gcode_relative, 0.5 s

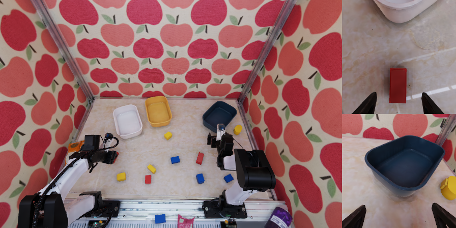R 385 -329 76, 91 -8 -40, -4 -99 11, 94. L 257 294 68, 48 -12 -87, -26 -97 0, 64. Camera -115 -41 894, 63 0 -78, 0 -100 1

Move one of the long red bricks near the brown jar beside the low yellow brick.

T2 G91 G1 X3.2 Y3.6 Z-21.0 A0.0 B-0.2 C-0.3 S63.8
